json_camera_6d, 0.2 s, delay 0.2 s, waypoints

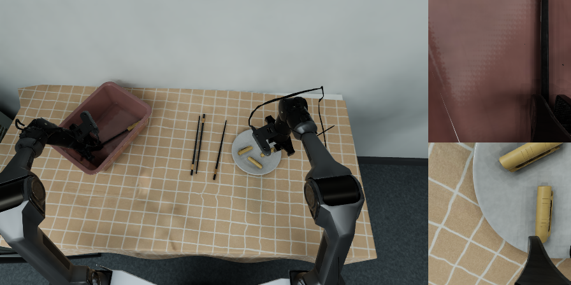R 204 9 895, 0 44 90, -43 -81 40, 31. L -409 9 929, 32 17 93, 58 75 -34, 14. Camera 874, 0 -41 -91
{"right": {"position": [0.204, 0.009, 0.895], "rotation": [-0.904, 0.381, -0.193, -0.427, -0.811, 0.399], "gripper": 0.031}, "left": {"position": [-0.409, 0.009, 0.929], "rotation": [0.751, -0.644, -0.143, 0.575, 0.746, -0.336], "gripper": 0.014}}

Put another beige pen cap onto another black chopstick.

{"right": {"position": [0.203, 0.009, 0.895], "rotation": [-0.904, 0.382, -0.190, -0.427, -0.817, 0.388], "gripper": 0.030}, "left": {"position": [-0.405, -0.022, 0.861], "rotation": [0.749, -0.648, -0.137, 0.580, 0.742, -0.337], "gripper": 0.014}}
